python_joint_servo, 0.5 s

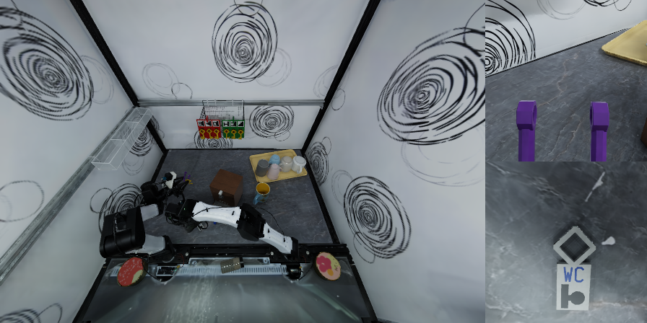R joints 76 136 126 -69 6 34, 134 184 86, 15 15 -98, 67 -74 -1, 49. L joints 19 83 23 43 58 15, 347 270 164, 75 -64 -13, -65 -76 -1, 40. Camera -121 -57 892, 64 -1 -77, -1 -100 1
right.servo_j([1.331, 2.378, 2.194, -1.210, 0.113, 0.596])
right.gripper.move(0.049)
left.servo_j([0.328, 1.444, 0.396, 0.758, 1.011, 0.255])
left.gripper.move(0.040)

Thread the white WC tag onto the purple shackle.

right.servo_j([1.331, 2.381, 2.193, -1.212, 0.115, 0.595])
right.gripper.move(0.050)
left.servo_j([0.321, 1.452, 0.406, 0.752, 0.987, 0.244])
left.gripper.move(0.028)
